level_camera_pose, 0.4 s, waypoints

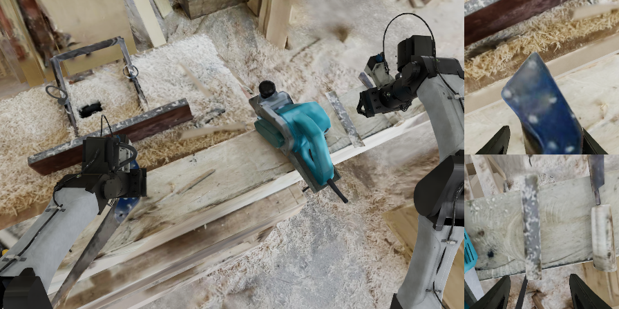R 381 692 496, -9 94 33, 97 0 25, 63. L -263 737 296, -2 90 43, 100 1 2, 69. Camera 806, 0 89 45, 100 0 0
R595673374491594533597500525063 L434684324498590543600501502069

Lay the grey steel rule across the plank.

R592682380489593534596501528062 L433694321498592538600502501028
